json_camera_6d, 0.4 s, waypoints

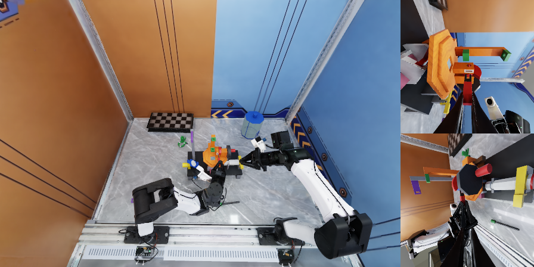R 194 127 753, -79 21 57, 57 57 59, 11. L 97 147 805, 23 -75 62, -1 -64 -77, 13. Camera 897, -1 -64 -77
{"right": {"position": [0.194, 0.127, 0.753], "rotation": [0.205, -0.795, 0.571, 0.571, 0.571, 0.590], "gripper": 0.011}, "left": {"position": [0.097, 0.147, 0.805], "rotation": [-0.973, -0.169, 0.155, -0.012, -0.636, -0.771], "gripper": 0.013}}

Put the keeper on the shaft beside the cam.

{"right": {"position": [0.194, 0.128, 0.753], "rotation": [0.205, -0.795, 0.571, 0.571, 0.571, 0.590], "gripper": 0.010}, "left": {"position": [0.093, 0.146, 0.805], "rotation": [-0.979, -0.151, 0.139, -0.012, -0.634, -0.773], "gripper": 0.000}}
